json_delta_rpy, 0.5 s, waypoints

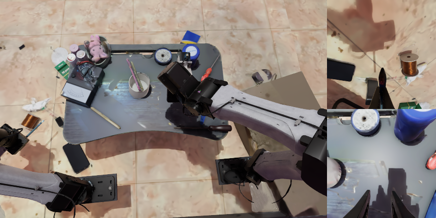R 299 -71 334, 50 3 -87, -9 -99 -8, 31. L 203 555 169, 4 15 -99, 70 71 13, 5. Camera 64 30 966, 25 -6 -97, -12 -99 3

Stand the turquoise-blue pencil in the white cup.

{"right": {"position": {"x": -20.0, "y": -41.2, "z": 3.8}, "rotation": {"roll": 0.8, "pitch": 12.8, "yaw": -7.2}, "grip": 0.34}, "left": {"position": {"x": 8.7, "y": -17.0, "z": 113.4}, "rotation": {"roll": 9.5, "pitch": 1.2, "yaw": -22.1}, "grip": 0.00}}
